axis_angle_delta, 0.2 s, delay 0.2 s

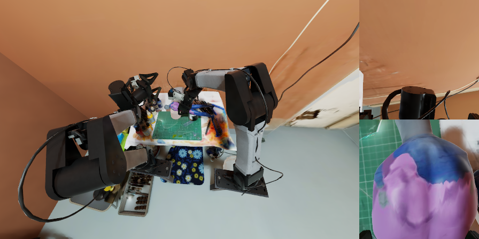R 338 102 75, -1 48 -88, 100 -5 -4, 79. L 338 208 262, 85 -52 7, -13 -9 99, 84. Camera -81 -1 548, 57 17 -80, 17 -98 -9

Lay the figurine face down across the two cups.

right position: 0.0 -1.4 9.2; rotation: 0.62 -0.78 0.02 1.3; gripper: 7.9
left rotation: 0.38 -0.92 -0.04 0.1; gripper: 8.5
